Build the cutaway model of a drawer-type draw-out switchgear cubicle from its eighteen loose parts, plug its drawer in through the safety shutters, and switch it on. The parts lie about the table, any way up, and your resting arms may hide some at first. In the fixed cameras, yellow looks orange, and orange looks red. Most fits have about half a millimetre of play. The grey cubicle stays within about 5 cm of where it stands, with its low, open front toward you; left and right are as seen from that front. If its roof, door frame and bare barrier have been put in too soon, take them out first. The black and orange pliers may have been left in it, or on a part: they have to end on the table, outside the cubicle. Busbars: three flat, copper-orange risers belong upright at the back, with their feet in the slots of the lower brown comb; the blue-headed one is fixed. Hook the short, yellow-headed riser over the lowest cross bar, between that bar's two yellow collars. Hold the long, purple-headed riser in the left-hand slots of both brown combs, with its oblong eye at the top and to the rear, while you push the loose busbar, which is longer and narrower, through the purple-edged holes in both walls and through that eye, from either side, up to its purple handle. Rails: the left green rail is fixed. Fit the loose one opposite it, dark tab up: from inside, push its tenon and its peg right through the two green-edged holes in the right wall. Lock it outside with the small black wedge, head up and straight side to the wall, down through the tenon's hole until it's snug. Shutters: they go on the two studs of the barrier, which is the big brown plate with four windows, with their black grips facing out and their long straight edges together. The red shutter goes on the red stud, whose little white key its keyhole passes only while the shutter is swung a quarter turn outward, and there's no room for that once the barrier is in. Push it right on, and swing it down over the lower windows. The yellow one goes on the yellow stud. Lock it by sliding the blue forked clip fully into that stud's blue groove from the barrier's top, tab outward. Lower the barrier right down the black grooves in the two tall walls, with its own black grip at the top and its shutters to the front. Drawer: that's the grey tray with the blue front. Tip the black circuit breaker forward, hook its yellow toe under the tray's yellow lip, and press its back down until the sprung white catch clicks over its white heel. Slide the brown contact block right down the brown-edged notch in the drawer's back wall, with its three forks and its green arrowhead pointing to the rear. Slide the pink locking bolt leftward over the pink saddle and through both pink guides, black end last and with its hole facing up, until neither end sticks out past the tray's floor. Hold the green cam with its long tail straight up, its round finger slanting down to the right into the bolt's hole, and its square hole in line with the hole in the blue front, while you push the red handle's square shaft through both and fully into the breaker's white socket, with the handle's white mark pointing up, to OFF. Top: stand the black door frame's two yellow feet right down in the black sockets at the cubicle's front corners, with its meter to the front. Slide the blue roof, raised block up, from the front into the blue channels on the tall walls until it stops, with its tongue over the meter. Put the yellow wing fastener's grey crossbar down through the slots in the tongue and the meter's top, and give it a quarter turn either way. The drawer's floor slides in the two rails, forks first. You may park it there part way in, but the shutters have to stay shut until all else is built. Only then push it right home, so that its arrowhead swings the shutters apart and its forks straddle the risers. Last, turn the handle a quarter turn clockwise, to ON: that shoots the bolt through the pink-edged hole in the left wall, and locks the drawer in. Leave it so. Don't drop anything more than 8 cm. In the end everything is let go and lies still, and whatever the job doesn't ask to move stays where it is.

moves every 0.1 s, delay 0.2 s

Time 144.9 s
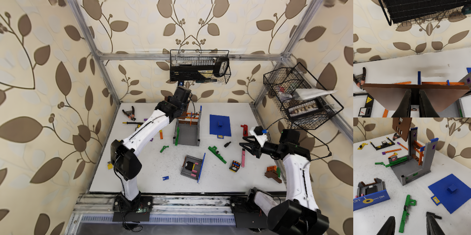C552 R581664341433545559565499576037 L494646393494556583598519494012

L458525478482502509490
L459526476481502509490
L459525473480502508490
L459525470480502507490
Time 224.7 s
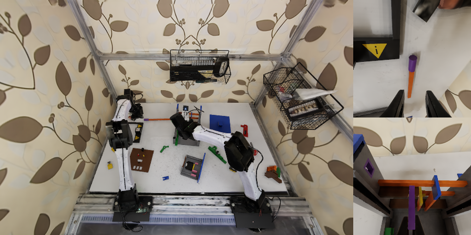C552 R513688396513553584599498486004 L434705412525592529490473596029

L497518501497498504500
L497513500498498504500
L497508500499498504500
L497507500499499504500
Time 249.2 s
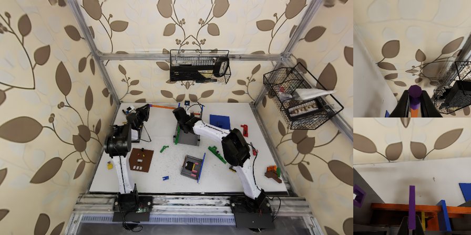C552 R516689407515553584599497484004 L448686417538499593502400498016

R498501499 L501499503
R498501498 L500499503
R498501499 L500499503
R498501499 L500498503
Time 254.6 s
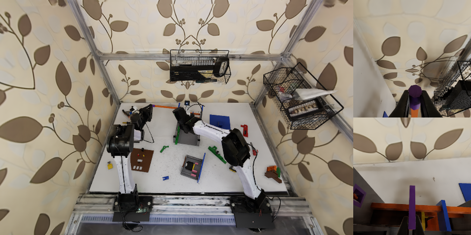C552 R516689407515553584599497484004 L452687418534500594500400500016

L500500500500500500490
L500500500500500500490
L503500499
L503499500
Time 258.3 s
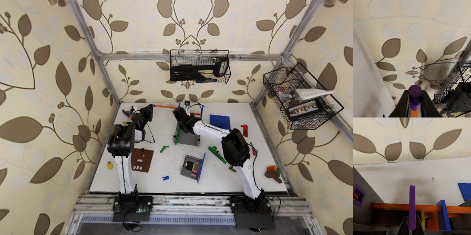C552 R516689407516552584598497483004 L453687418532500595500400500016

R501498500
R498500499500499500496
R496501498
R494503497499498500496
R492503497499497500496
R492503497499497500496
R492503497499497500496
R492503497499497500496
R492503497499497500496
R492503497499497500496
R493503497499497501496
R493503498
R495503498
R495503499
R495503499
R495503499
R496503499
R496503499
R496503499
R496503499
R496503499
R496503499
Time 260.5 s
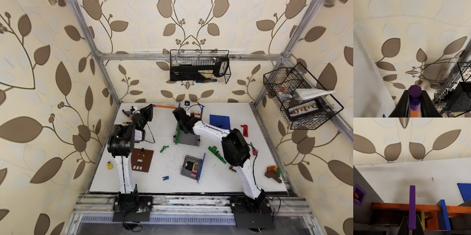C552 R516689407516552584599497483004 L453687418532500595500400500016

R496503499
R496502499
R496503499
R496502499
R496502499
R496502499
R497502499
R497502499
R497502499
R497502499
R497502499 L497499500500499500490
R497502500 L494498501500498501490
R498502500 L492498502500497502490
R498502499 L489496503501497502490
R498502499 L489496503501496502490
R498502500 L486496503501496502490
R498502500 L483496504501495502490
R498502500 L480496504501494502490
R498502499 L479496505501494502490
R498501500 L479496505501494502490
R498502500 L476496505501494502490
R498502500 L475496506501494502490
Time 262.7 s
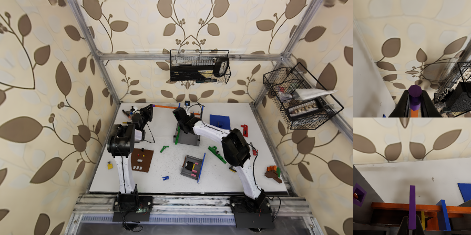C552 R516689407516552584599497483004 L452687418533500595500400500016

R498501500 L476496506501494502490
R498501500 L478496506501495502490
R498501500 L479495507501496502490
R498501500 L480495507501496502490
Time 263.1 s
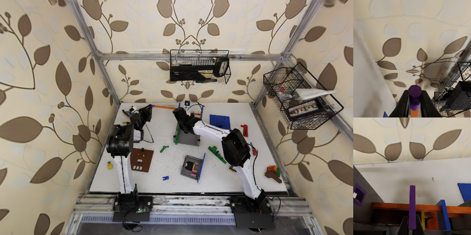C552 R516689407516552584599497483004 L451687417535500594500400500016

R498501500 L480496507501496502490
R498501500 L479497507501495502490
R498501500 L478497508501493502490
R498501500 L478498508501492501490
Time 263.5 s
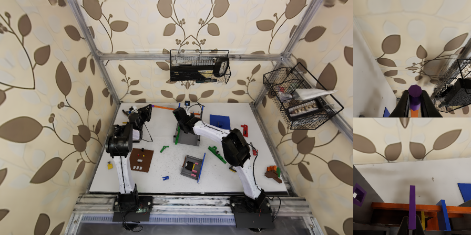C552 R516689407516552584599497483004 L451686417540500592500400500016

R498501500 L478498509501491501490
R498501500 L478498508501491501490
R498501500 L478498509501491501490
R498501500 L479499508501491501490
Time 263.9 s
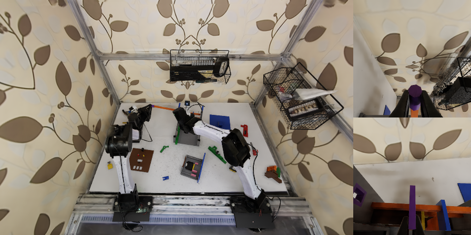C552 R516689407516552584599497483004 L451686417541500591500400500016

R498501500 L483502506500492501490
R498501500 L489505504499494501490
R498501500 L494505502499496501490
R498501500 L497505502
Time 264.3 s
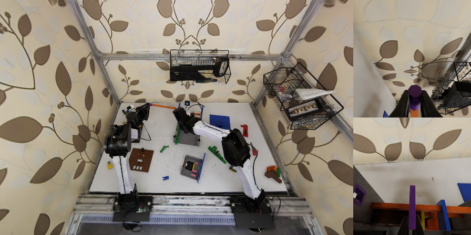C552 R516689407516552584599497483004 L447685419536499593501400498016

R498501500 L498504501
R498501500 L500504500
R498501500 L500502500
R498501500
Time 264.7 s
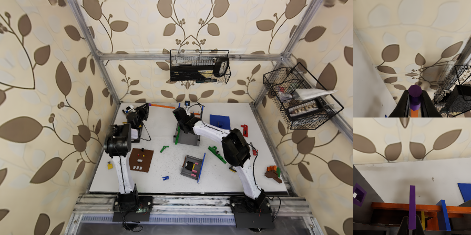C552 R516689407516552584599497483004 L446686419534500594502400499016

R498501500
R498501500 L504500500
R498501500 L507500500
R498501500 L507500500
R498501500 L506500500
R498501500 L507500500500501500490
R498501500 L507499500
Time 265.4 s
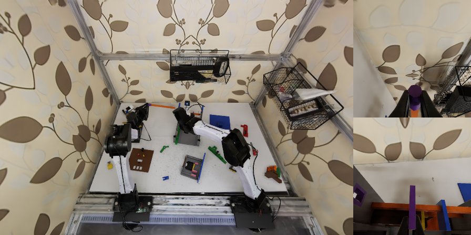C552 R516689407516552584599497483004 L446686419533500594502400499016

R498501500 L507499500
R498501500 L506500500
R498501500 L506499500
R498501500 L506499500
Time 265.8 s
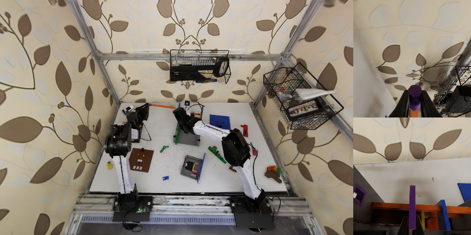C552 R516689407516552584599497483004 L446686419533500594502400499016

R498501500 L505499500
R498501500 L503499500
R498501500
R498501500
R498501500
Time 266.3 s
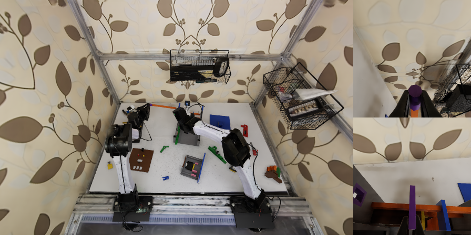C552 R516689407516552584599497484004 L448686419534500594502400499016

R498501500 L501499500
R498501500 L503499500500500499490
R498501500 L506499500
R498501500 L507499499
R498501500 L507499499
R498501500 L505499498
R498501500 L503499498
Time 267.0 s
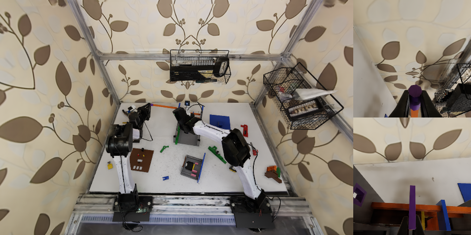C552 R516689407516552584599497484004 L450686419535500594502400499016

R498501500 L501499498
L501499498
R498501500 L501499498
R498501500 L501499498
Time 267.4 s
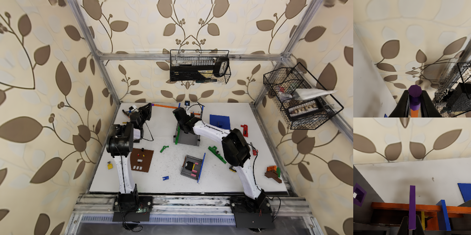C552 R516689407516552584599497484004 L451686419534500594502400499016

R498501500 L502499497
R498501500 L501499497
R498501500 L502499497
R498501500 L502499497
R498501500 L502499497
R498501500 L502499497
R498501500 L501499497
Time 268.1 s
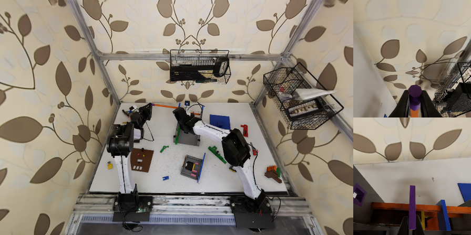C552 R516689407516552584599497484004 L452686420534500594502400499016

R498501500 L501499497
R498501500 L501499497
R498501500 L501499497
R498501500 L502497498
R498501500 L505496498
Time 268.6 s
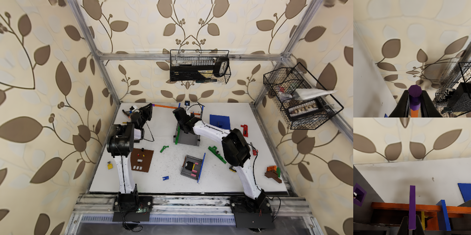C552 R516689407516552584599497484004 L452687419534501594501400500016

R498501500 L508495498
R498501500 L510495498
R498501500 L512495497
R498501500 L515495497
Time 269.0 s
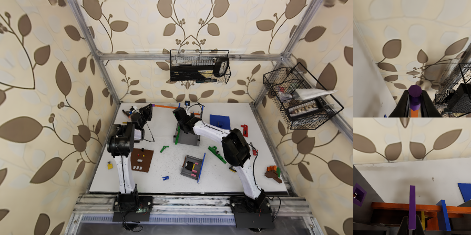C552 R516689407516552584599497484004 L452687419533501594500400501016

R498501500 L517495497
R498501500 L519494498
R498501500 L500500500500500500490
R498501500
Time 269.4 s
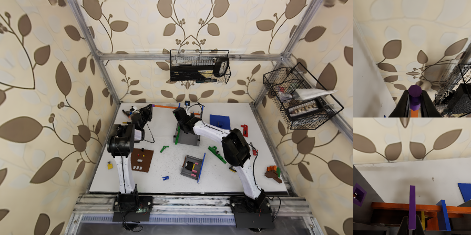C552 R516689407516552584599497484004 L452687418531500595500400500016

R498501500
R498501500
R498501500 L500497501501501501490
R498501500 L498495502502502501490
R498501500 L497492503502502502490
R498501500 L496490504503503503490
R498501500 L499490504503504503490
R498501500 L498490504503504503490
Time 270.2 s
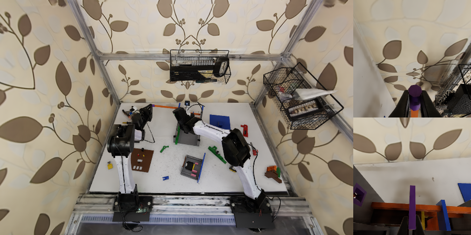C552 R516689407516552584599497484004 L452687418531500595500400500016

R498501500 L496491504502503503490
R498501500 L497495503501502502490
R498501500 L498499501500500501490
R498501500 L499499501
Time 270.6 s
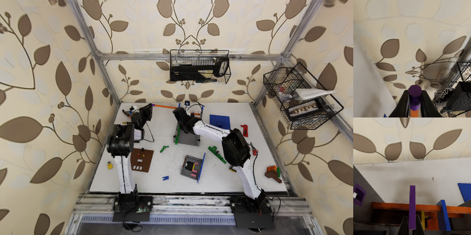C552 R516689407516552584599497484004 L452686419534500594502400499016

R498501500
R498501500 L497499501
R498501500 L497499501
R498501500 L497499501
R498501500 L498499501
R498501500
R498501500
R498501500
R498501500
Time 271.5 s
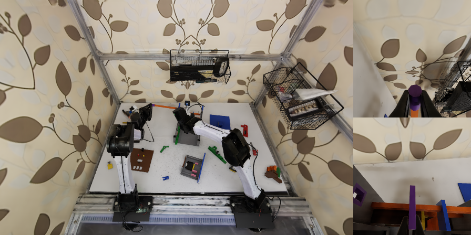C552 R516689407516552584599497484004 L452686419534500594502400499016

R498501500
R498501500
R498501500 L501499500
R498501500 L502498500500500499490
R498501500 L503499500
R498501500 L503499500
R498501500 L502499500
R498501500 L502499500
R498501500 L502499500
R498501500 L502498500
R498501500 L502498500
R498501500 L503498499
L503498499
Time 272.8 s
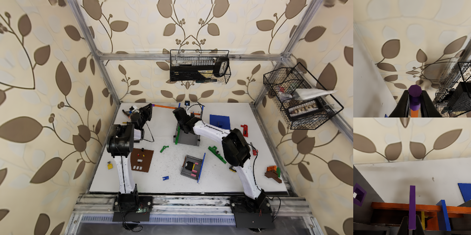C552 R516689407516553584599497484004 L452686419533500594502400499016

R498501500 L504498499
R498501500 L506498499
R498501500 L509498498
R498501500 L510498498
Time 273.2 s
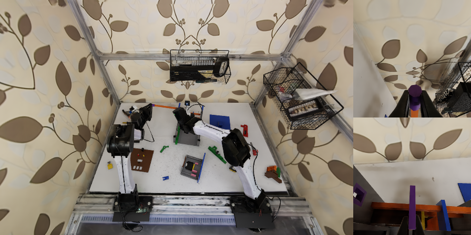C552 R516689407516553584599497484004 L452686419533500594502400499016

R498501500 L512498497
R498501500 L515498496
R498501500 L516498496
R498501500 L519498496
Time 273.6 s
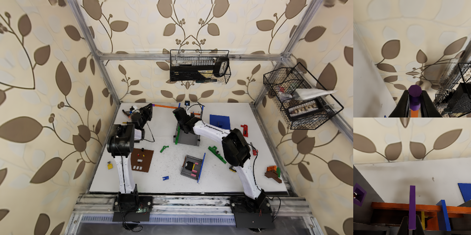C552 R516689407516553584599497484004 L452686419532500595502400499016

R498501500 L522498495
R498501500 L500500500500500500490
R498501500
R498501500
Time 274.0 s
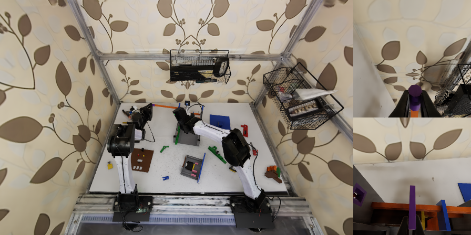C552 R516689407516553584599497484004 L452686419530500595501400500016

R498501500 L502500500
R498501500 L500500499
R498501500 L497501499501503499490
R498501500 L498501499501503499490
R498501500 L498502499501503499490
R498501500 L498503499
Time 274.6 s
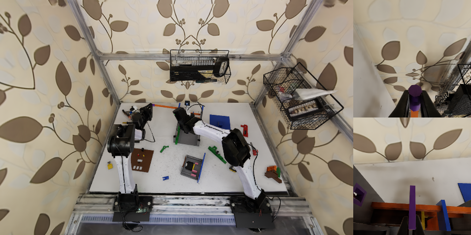C552 R516689407516553584599497484004 L452686419531500595501400500016

R498501500 L499501500
R498501500 L500499500501499499490
R498501500
hold
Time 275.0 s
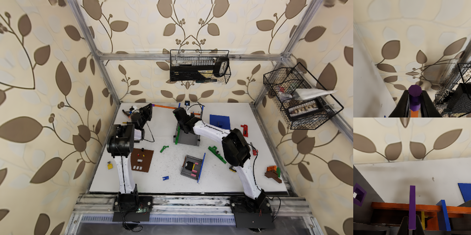C552 R516689407516553584599497484004 L452686419532500595501400500016

R498501500
R498501500 L498499501
R498501500
R498501500
R498501500
R498501500
R498501500
R498501500 L500502500
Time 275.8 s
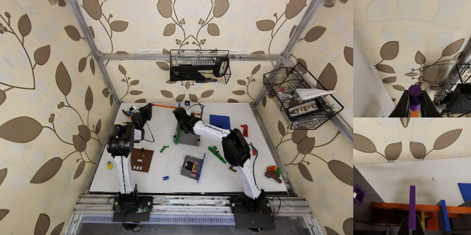C552 R516689407516553584599497484004 L451685419531499595501400498016

R498501500 L500503500
R498501500 L501503500
R498501500 L500503500
R498501500 L500503500
R498501500 L500503500
R498501500 L501503500
R498501500 L500503500
R498501500 L500503500
R498501500 L500502500
hold
R498501500
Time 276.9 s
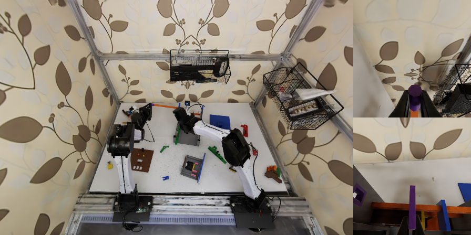C552 R516689407515553584599497484004 L451685419531499595501400498016

R498501500
R498501500 L502500500501500501490
R498501500 L503498499
R498501500 L503498499
R498501500 L504497499
R498501500 L504497498
R498501500 L504497498
R498501500 L504497498
R498501500 L504497498
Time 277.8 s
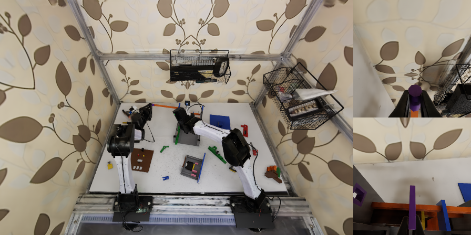C552 R516689407515553584599497484004 L452685419531499595501400498016

R498501500 L504497498
R498501500 L503497498
R498501500 L502497498
R498501500 L501498498
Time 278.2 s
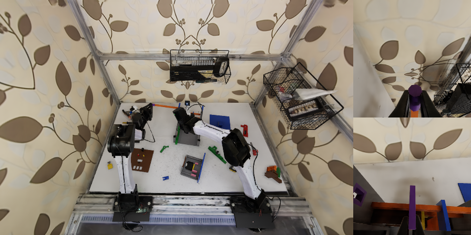C552 R516689407515553584599497484004 L453685419531498595501400498016

R498501500 L504498498
R498501500 L507498498
R498501500 L508499499
R498501500 L509499498
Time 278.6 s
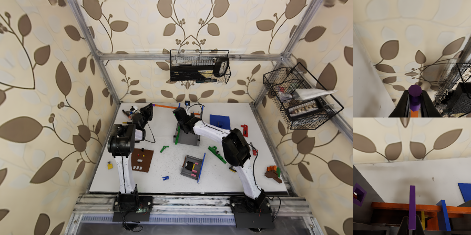C552 R516689407515553584599497484004 L453686419530498595501400498016

R498501500 L511498498
R498501500 L513498498
R498501500 L516498498
R498501500 L518498498
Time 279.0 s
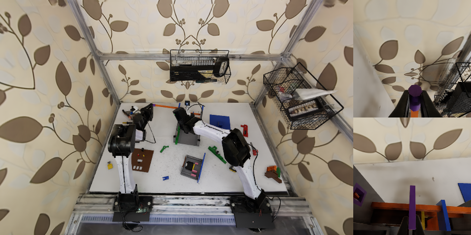C552 R516689407515553584599497484004 L453686418529497596501400497016

R498501500 L520498498
R498501500 L523498497500503501490
R498501500 L525498496500504501490
R498501500 L526498496500505501490
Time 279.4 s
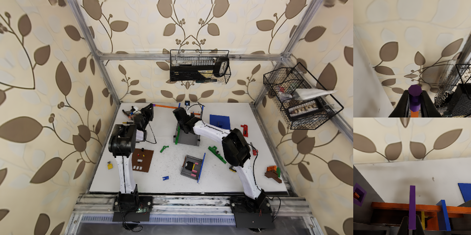C552 R516689407515553584599497484004 L453686418526497597501400497016

R498501500 L529498496500506501490
R498501500 L532498495500507501490
R498501500 L500500500500500500490
R498501500
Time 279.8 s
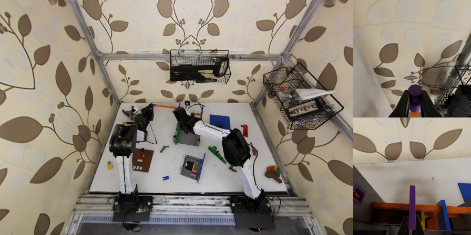C552 R516689407515553584599497484004 L453686418523497597501400497016

R498501500 L502500500
R498501500 L503500500
R498501500 L506500500499503500490
R498501500 L509500500499505500490
R498501500 L512499499498506500490
R498501500 L515500499498507500490
R498501500 L518500498498507501490
R498501500 L520500498498508501490
R498501500 L522500498498508501490
L524500497498508501490
R498501500 L527500497498508500490
R498501500 L528500496498508500490
R498501500 L529500496498506500490
R498501500 L530500496498505500490
R498501500 L531500496498504500490
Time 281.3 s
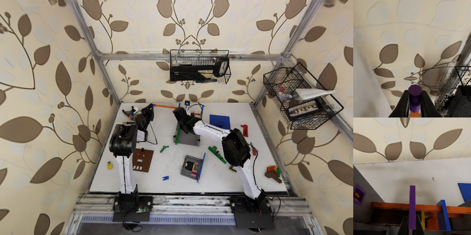C552 R516689407515553584599497484004 L453686418522497597501400497016

R498501500 L532500496498505500490
R498501500 L535500495498506501490
L537500494498508501490
R498501500 L539499493498509501490
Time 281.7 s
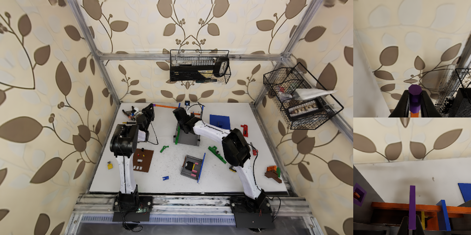C552 R516689407515553584599497484004 L454686418518497598500400497016

L541500493498510501490
R498501500 L543500493498511501490
R498501500 L544499493498512501490
L500500500500500500490
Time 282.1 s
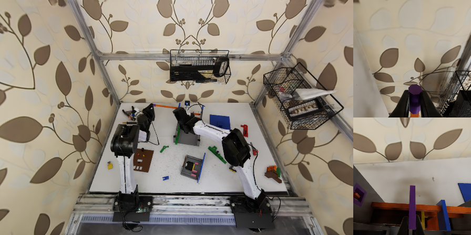C552 R516689407515553584599497484004 L454686418514497599500400497016

R498501500
R498501500 L503500500
R498501500 L504500500
L507500499499506501490
R498501500 L510499498499511501490
R498501500 L514499497498515502490
L519499497498516501490
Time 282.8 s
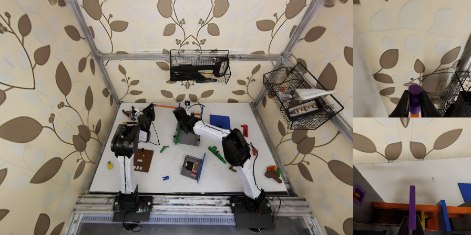C552 R516689407515553584599497484004 L454686418514497599500400497016

L523500496498515501490
L523499496498513501490
L526499496498513501490
L529499495498514501490
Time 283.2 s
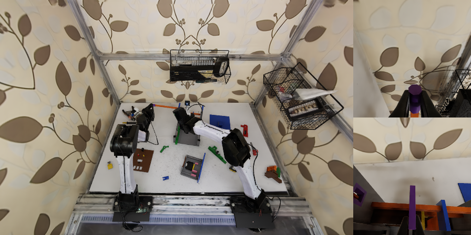C552 R516689407515553584599497484004 L453686418517497598501400497016

L531499495498514501490
L533499494498514501490
L536499494498514501490
L537500494498514501490
L535500494498512501490
L533500494498510501490
L533500495498508501490
L533500495498506501490
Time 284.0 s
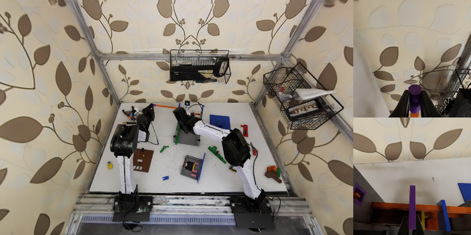C552 R516689407515553584599497484004 L454686418517497598500400497016

L535500494498507501490
L538500494498508501490
L540500494498509501490
L542500493498510501490
L541500493498510501490
